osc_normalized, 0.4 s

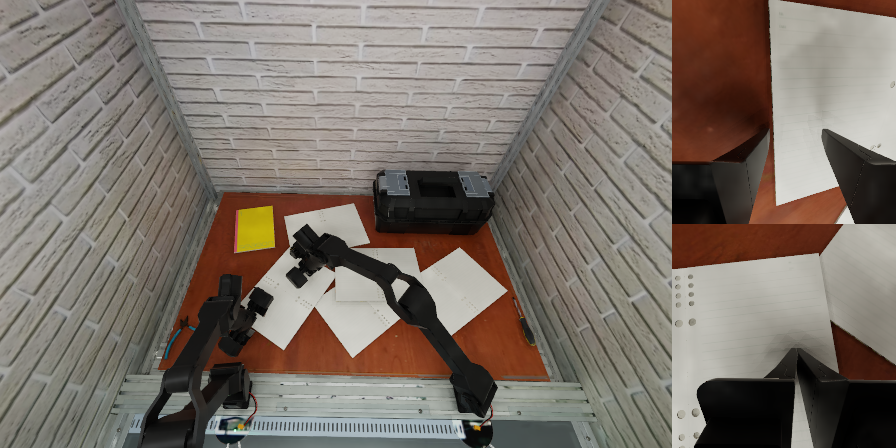R 384 152 27, 30 36 -88, 77 -63 1, 0. L 186 286 25, 26 -17 -95, 81 -49 31, 48. Camera -122 52 890, 63 0 -78, 1 -100 1

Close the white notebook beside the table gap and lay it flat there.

[-0.001, 0.001, -0.042, 0.000, 0.000, 0.000, 1.00, -0.001, 0.003, -0.020, 0.000, 0.000, 0.000, -0.11]
